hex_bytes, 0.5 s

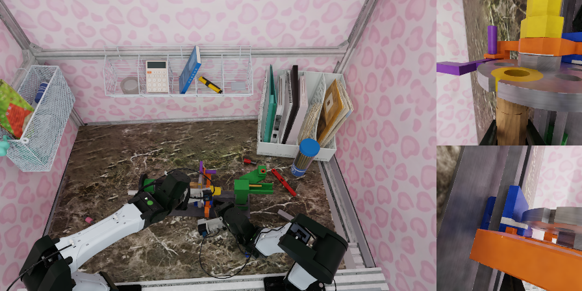R -8 912 374, -49 41 77, -21 -91 35, 0. L -113 819 398, 22 71 67, 0 69 -73, 26. Camera 979, 0 82 57, 100 0 0

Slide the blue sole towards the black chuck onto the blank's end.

8008047FF7FB7FC7FBFFF7FD8057FF800805808FFF
